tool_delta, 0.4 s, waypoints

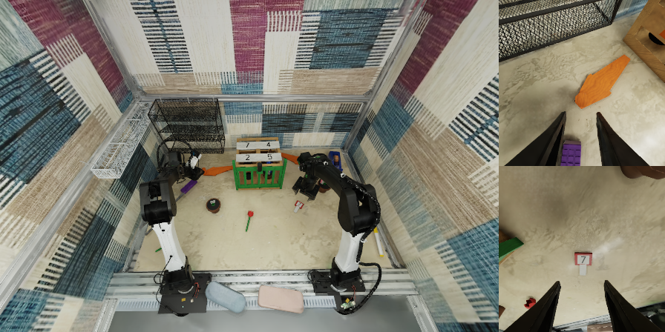R 242 816 477, -5 100 -2, 82 3 -57, 61. L -301 835 658, 37 71 61, 87 -3 -50, 41. Camera 897, -2 77 64, 100 2 0

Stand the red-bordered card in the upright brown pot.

R497504514496496502501 L500500500500500500501
